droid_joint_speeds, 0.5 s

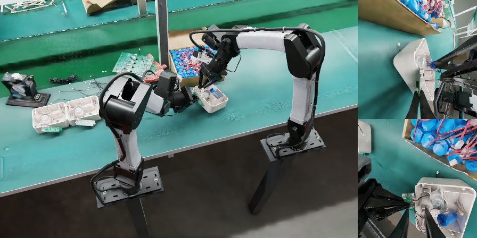R joints 31 106 79 -50 -25 16, 296 -41 95, -5 48 -87, 32 -82 -47, 22. L joints -38 96 35 24 29 -52, 262 -2 66, 26 -82 -52, -16 -56 81, 2. Camera -443 269 1004, 55 -16 -82, -27 -96 0

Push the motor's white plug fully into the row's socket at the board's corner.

[-0.01, -0.01, 0.00, 0.00, -0.01, -0.02, 0.73, 0.01, 0.00, 0.01, -0.02, 0.02, 0.01, 1.00]
